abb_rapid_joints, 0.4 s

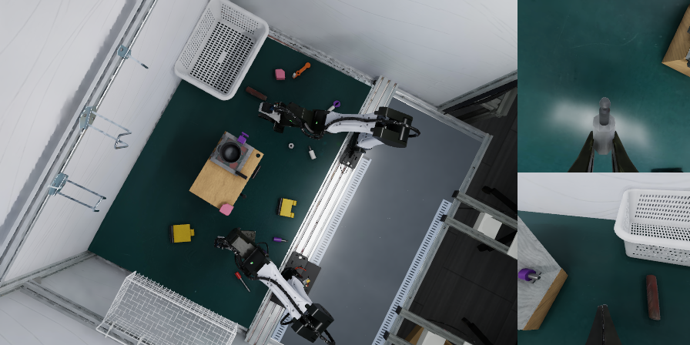R joints 13 83 37 16 -1 3, 399 -205 124, 84 22 -50, 22 -97 -6, 0. L joints -16 73 45 -44 -6 -37, 256 249 76, 33 2 -94, 32 -94 9, 18. Camera 286 43 1378, 2 -4 -100, -89 -46 0
T_ROB_R: MoveAbsJ [13.4,83.3,36.6,16.2,-1.1,2.6], vmax, fine, tool0;
T_ROB_R: g_MoveTo 0.0;
T_ROB_L: MoveAbsJ [-16.2,73.4,44.7,-43.8,-6.3,-37.3], vmax, fine, tool0;
T_ROB_L: g_MoveTo 18.1;

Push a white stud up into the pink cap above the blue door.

T_ROB_R: MoveAbsJ [28.1,73.8,51.8,-11.5,6.4,6.2], vmax, fine, tool0;
T_ROB_L: MoveAbsJ [-23.3,50.3,23.5,-13.6,-18.9,-24.0], vmax, fine, tool0;
T_ROB_L: g_MoveTo 0.0;
